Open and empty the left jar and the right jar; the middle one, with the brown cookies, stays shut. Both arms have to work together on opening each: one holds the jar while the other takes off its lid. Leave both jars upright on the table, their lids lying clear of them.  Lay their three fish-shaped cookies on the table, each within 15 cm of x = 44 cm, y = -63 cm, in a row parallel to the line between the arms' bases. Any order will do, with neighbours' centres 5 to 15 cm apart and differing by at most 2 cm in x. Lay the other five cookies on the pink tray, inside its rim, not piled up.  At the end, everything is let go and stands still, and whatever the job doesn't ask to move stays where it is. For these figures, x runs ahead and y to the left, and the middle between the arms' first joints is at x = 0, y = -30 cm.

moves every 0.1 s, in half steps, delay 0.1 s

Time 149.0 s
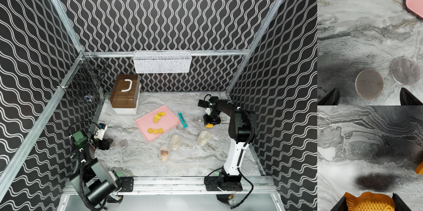C551 R594718375499600500600501503055 L417701341517576563597499474076

R499412605557502501500
R499412599554502501500
R501414592551502501500
R499418586547502502500
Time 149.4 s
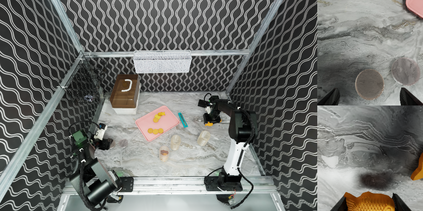C551 R594717378500600506600500503055 L417701341517576563597499474076

R499420584544502501500
R499420581544502501500
R499424575541502501500
R499440562534502502500
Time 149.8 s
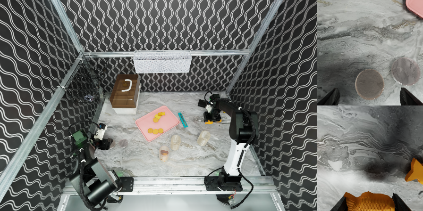C551 R595713382500599513600500503055 L417701341517576563597499474076

R497468542523502501500
R499494523510502502500
R498508507
R500510500
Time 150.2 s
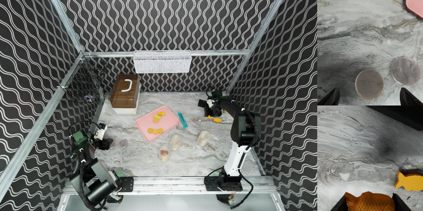C551 R595706389499597525600500503055 L417701341517576563597499474076

R497510497
R499510496
R499510496
R502510496
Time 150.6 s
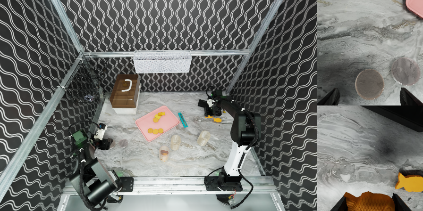C551 R594706389499597526600500502055 L417701341517576563597499474076

R499510496
R500510494
R499510496
R502510496
R500514494
R500516494
R500524494
R500534494497500500500
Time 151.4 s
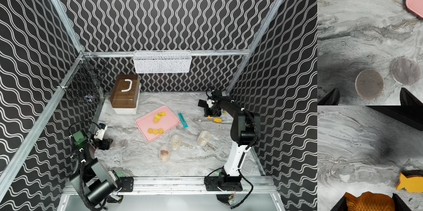C551 R594708389499597525600500502055 L417701341517576563597499474076

R499546493494500500500
R500552494
R500550494
R500546497497500500500
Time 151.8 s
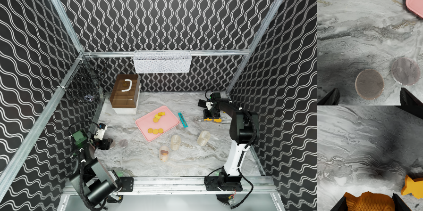C551 R594714387499598522600501502055 L417701341517576563597499474076

R501534502
R501528504
R501522502
R500518500
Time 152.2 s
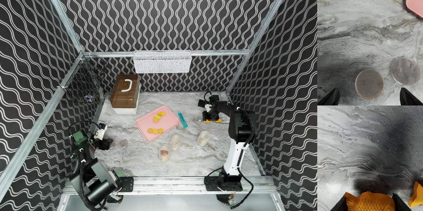C551 R594720387499598521600501502055 L417701341517576563597499474076

R499512498
R500510497
R500506497
R502506496
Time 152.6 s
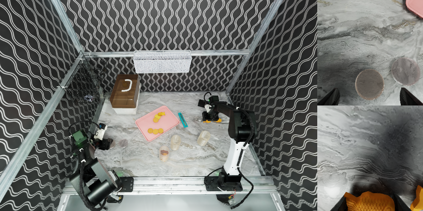C551 R594721388499598522600501502055 L417701341517576563597499474076

R500506494
R500506494
R500506494
hold
hold
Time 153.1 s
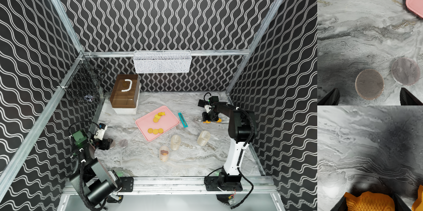C551 R594721387499598521600501502055 L417701341517576563597499474076

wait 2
R500500500
hold
R500492500500500500514
R500486500500500500513
R500470497500500500509
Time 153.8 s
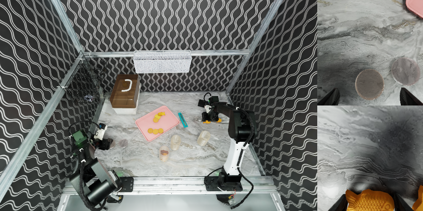C551 R594722387499598521600501502059 L417701341517576563597499474076

R500454494
R490436495503494500500
R482414500508490501500
R448404511517472504500
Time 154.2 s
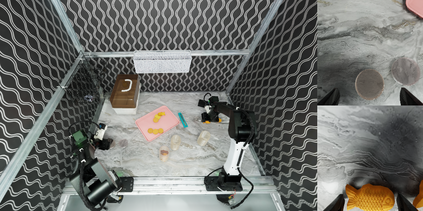C551 R594721385499598519600501502068 L417701341517576563597499474076

R415400521525454507500
R368412531533430511500
R340426536537414515500
R327434542541404517500
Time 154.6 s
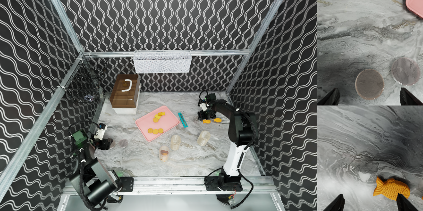C551 R582712386491596525597503524068 L417701341517576563597499474076

R324436545544400520500
R325440549544400526500
R324450553542400530500
R324472548535402533500
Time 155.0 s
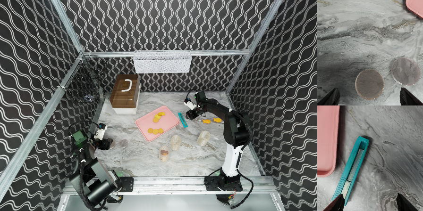C551 R556707391468590530575504566068 L417701341517576563597499474076

R323488535526402536500
R325490528522402537495
R327486521519402540495
R351482506515412535494
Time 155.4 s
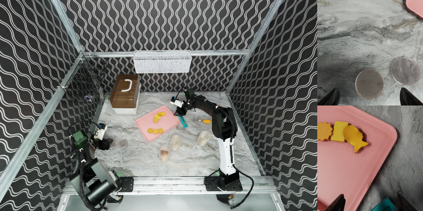C551 R531708400443579520537503593065 L417701341517576563597499474076

R375484490509422532500
R417486475503444521500
R448488471498460515500
R478490466492476509500
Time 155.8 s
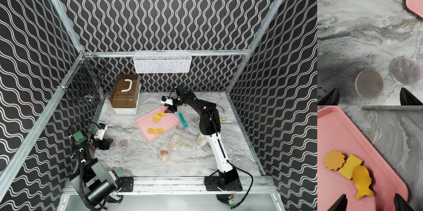C551 R512708405429570504503497600061 L417701341517576563597499474076

R488488474494484508500
R492490475494490505500
R493490483497492505500
R492490485497494505500
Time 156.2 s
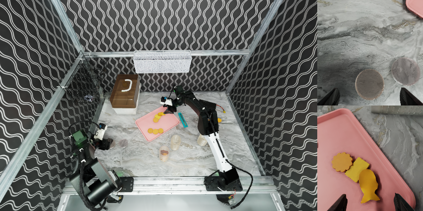C551 R511708403428569499497499600061 L417701341517576563597499474076

R492490485497494505500
R492490488495496504500
R495492491
R496492495
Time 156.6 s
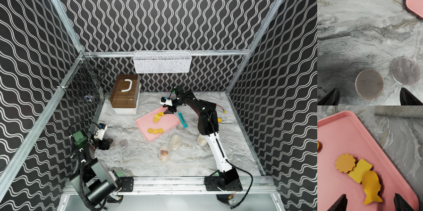C551 R511708401427568497496500600061 L417701341517576563597499474076

R494496500
R497496503
R497498503
hold
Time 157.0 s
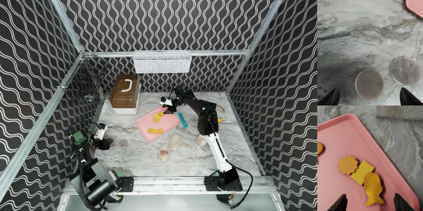C551 R510706401426567496495500600061 L417701341517576563597499474076

R501506502
R501506502
R501506502
R501504502
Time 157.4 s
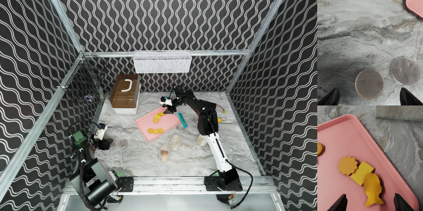C551 R510706401426567496495501600061 L417701341517576563597499474076

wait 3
R500502503
R497504503
R491510505503504500495
R488516508500508500495
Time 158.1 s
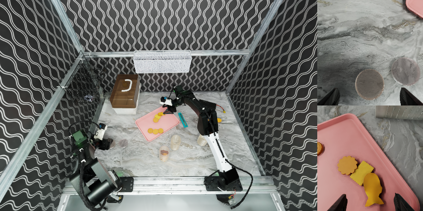C551 R510707401426567496495501600060 L417701341517576563597499474076

R484526509500510500490
R484524512503510500492
R489530512504508499500
R495532512504508499500
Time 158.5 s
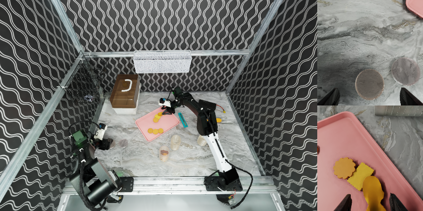C551 R508711401425566496497502600049 L417701341517576563597499474076

R499530514506506498500
R501532513506506498500
R501526510504504499500
R501530507
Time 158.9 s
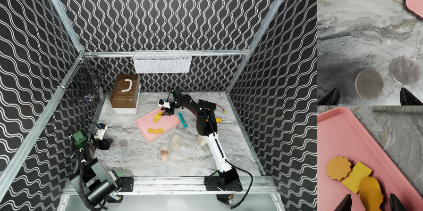C551 R507715401425566498498501600049 L417701341517576563597499474076

R498526507
R497526505
R491522502
R489516502
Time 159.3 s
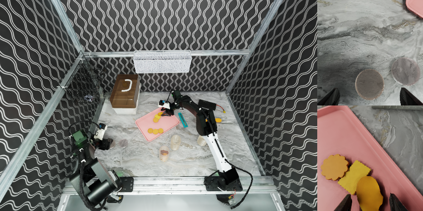C551 R506718402425566498498501600049 L417701341517576563597499474076

R488510505
R490506506
R495504510503504497500
R501502510505504496500
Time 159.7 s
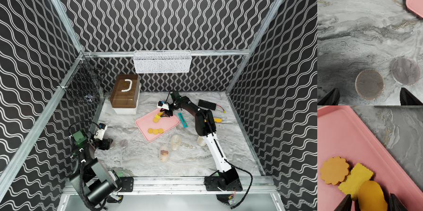C551 R505719401425566497498502600049 L417701341517576563597499474076

R501500510505504496495
R501502510505504496495
R501500510503504497492
R499500508503504497494
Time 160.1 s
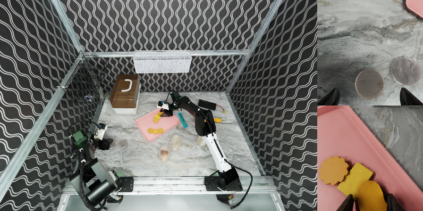C551 R505719401425566498498502600045 L417701341517576563597499474076

R500498506
R498500504
hold
hold
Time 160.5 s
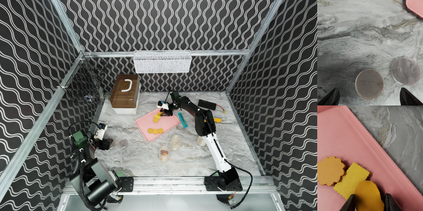C551 R505720402426567500500500600039 L417701341517576563597499474076

R500498500500500500495
R500498500500498500495
R502498499500498500490
R502500499500498500492
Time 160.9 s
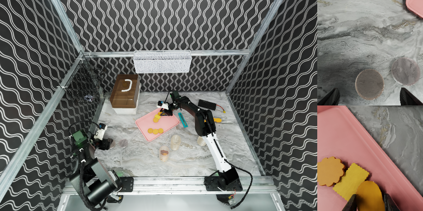C551 R504719402426567500500500600035 L417701341517576563597499474076

R503506495
R503506495
R503506495
R502504496
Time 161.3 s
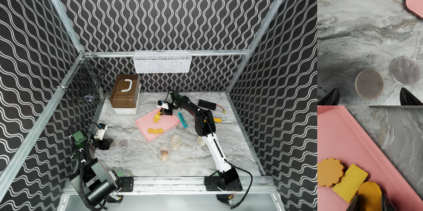C551 R504719403426567501500499600028 L417701341517576563597499474076

R502504496498500501495
R502504496498500501495
R503506497
R505508496
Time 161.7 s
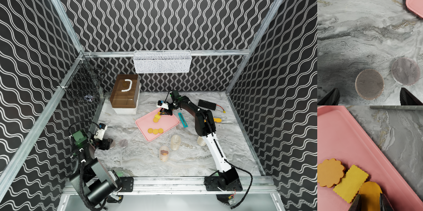C551 R504718403425567500499499600024 L417701341517576563597499474076

R506506498
R506506498
R507506499
R507506499498502494500
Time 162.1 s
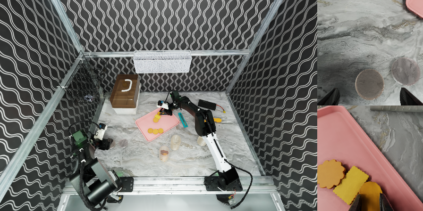C551 R504718403424565500499499600023 L417701341517576563597499474076

R507506499498502494500
R506506500
R504504499
R504504499
R504504499
R503504500
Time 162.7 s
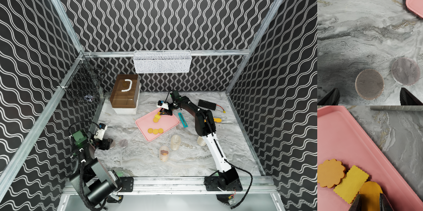C551 R504718403425566500499499600023 L417701341517576563597499474076

R502504499
hold
hold
hold
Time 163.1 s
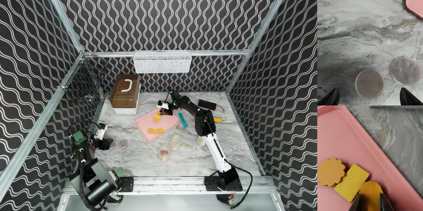C551 R504719402426567500500500600023 L417701341517576563597499474076

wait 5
R498498504501502502500
R498490507500504503500
R499476511501508504500
R499460514500510506500
R502446514501510504525
R505430514504510505525
R503424513505506506516
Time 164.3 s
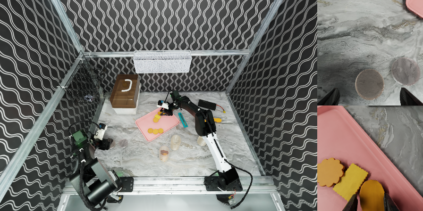C551 R505719402427568500503503600041 L417701341517576563597499474076

R498412513509502511500
R493406514512500514500
R490406516513498515500
R489406518513498515500
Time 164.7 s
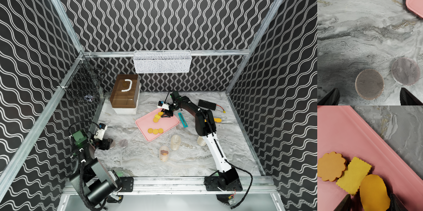C551 R507721401430571499505506600050 L417701341517576563597499474076

R489406521514498517500
R487406522517498517500
R486406523517498517500
R486410523517498517500
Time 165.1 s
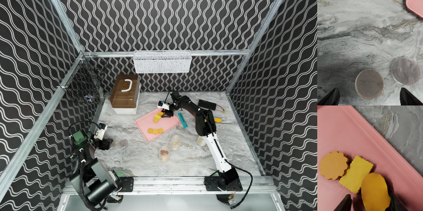C551 R507719401430571499505507600050 L417701341517576563597499474076

R485424519516498515500
R487454509508498512500
R491488502502498506500
R496514498
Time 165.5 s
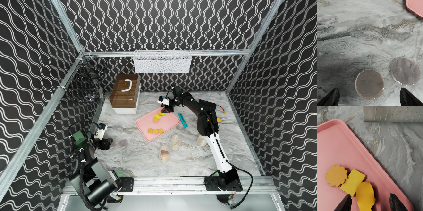C551 R505707404425566504504498600050 L417701341517576563597499474076

R500524497
R500524497
R500524497
R500524497
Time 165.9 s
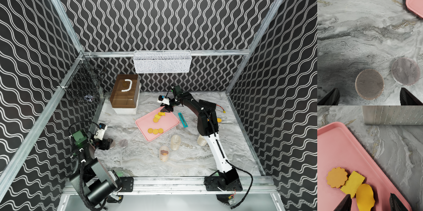C551 R505706404424565504504498600050 L417701341517576563597499474076

R500524497
R502524496
R502522496
R500518497
R500514497
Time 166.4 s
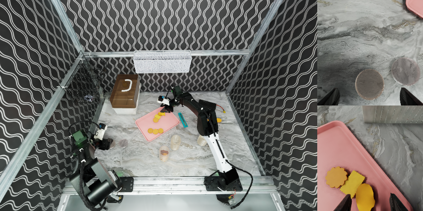C551 R505707404424565504504499600050 L417701341517576563597499474076

R502510499
hold
hold
hold
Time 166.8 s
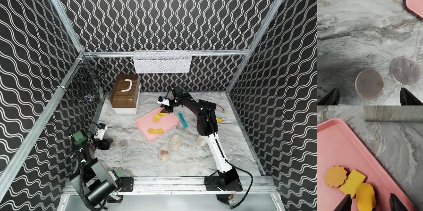C551 R505709404425566503504500600050 L417701341517576563597499474076

R503504497
R505508496
R509520495
R510520496502498499500
R511518501504498499500
R511514504508496501500
